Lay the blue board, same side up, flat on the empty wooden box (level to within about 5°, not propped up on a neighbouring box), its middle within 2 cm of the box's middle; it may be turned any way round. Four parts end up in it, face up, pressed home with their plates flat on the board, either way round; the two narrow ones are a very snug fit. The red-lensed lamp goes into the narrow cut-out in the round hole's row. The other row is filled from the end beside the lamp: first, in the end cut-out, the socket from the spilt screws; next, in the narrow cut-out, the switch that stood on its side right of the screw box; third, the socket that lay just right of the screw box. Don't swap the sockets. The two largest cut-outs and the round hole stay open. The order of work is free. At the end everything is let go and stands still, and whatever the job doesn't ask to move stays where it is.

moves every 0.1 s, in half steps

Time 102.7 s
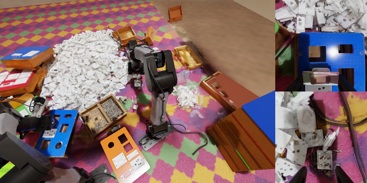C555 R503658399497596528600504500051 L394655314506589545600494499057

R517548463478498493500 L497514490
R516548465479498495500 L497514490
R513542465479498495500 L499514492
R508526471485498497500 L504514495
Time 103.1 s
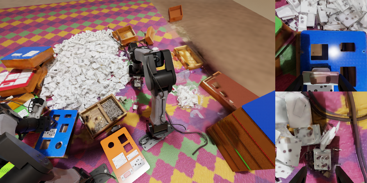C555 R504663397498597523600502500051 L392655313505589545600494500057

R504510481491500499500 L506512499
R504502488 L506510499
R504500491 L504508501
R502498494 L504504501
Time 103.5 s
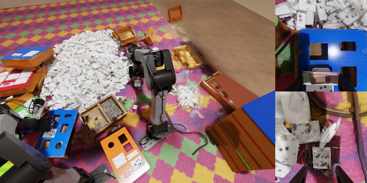C555 R504664395498598520600502500051 L393656313507589545600493499057

R502498497 L504502501
hold
hold
R499496502
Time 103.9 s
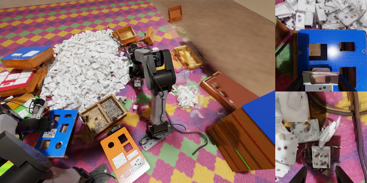C555 R505665395499598519600501500051 L393656313508589545600492499057

R499496502
R499496502
R499496502
R499496502
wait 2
R500502497 L498510499498500503490
R499508492503500500500 L496520499
R499518494 L496524499
R497520500 L490522503498500506490
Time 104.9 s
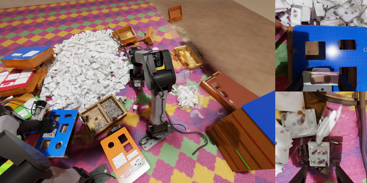C555 R506668391500599515600500500051 L394659312509589544600490499057

R491516516510500503500 L486512502500500507490
R490518520510500503500 L490510497498500506490
R490514520510500503500 L492508497
R490516520509500501500 L492506494
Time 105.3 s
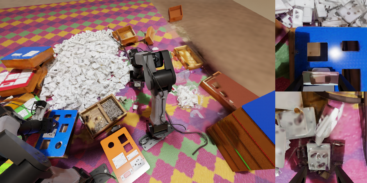C555 R506670391499599517600501500051 L393660313508589545600492499057

R490518517509500501500 L493508492
R491520516506500502500 L494508491
R492518514 L490508493
R492512514 L489506495
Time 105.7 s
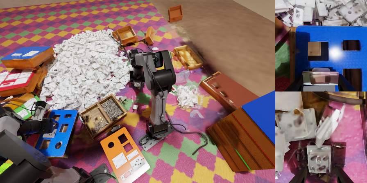C555 R506671392499598518600501500051 L393660312508589545600492499057

R493512512 L492508497490500507490
R492514511 L493510500482500511490
R494514508 L494512501475500517490
R496512505 L495510504474498518490
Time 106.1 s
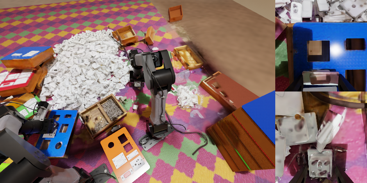C555 R505672393499598520600501500051 L393662312505592539600495499057

R500506503 L490500503481496516490
L489496502487496511490
L490496500491496509490
L490496500491496509490
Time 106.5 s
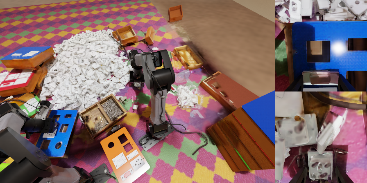C555 R505673393499598520600502500051 L393662312503593536600497499057

L489496502491496509490
L489496502491496509490
L490496500494498508490
L492496501496498505490
